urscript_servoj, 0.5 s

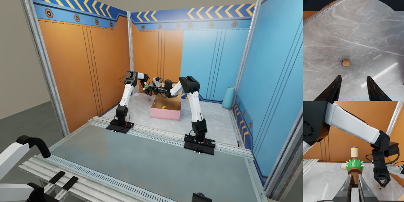R joints 47 116 72 47 -33 -7, 320 173 243, 18 98 5, 97 -18 17, 14. L joints 1 133 118 -55 16 31, 533 272 85, 33 -27 -90, -55 -84 5, 52. Camera -828 -270 634, 86 33 -39, 36 -93 0
servoj([0.8163, 2.0199, 1.2524, 0.8289, -0.5683, -0.1292]) # right
rq_move(218) # right
servoj([0.0214, 2.3163, 2.0536, -0.9579, 0.2832, 0.5435]) # left
rq_move(113) # left

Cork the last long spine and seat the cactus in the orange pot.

servoj([0.8165, 2.0189, 1.2486, 0.8284, -0.5650, -0.1287]) # right
rq_move(255) # right
servoj([0.0437, 2.3487, 2.0404, -0.9123, 0.2327, 0.5614]) # left
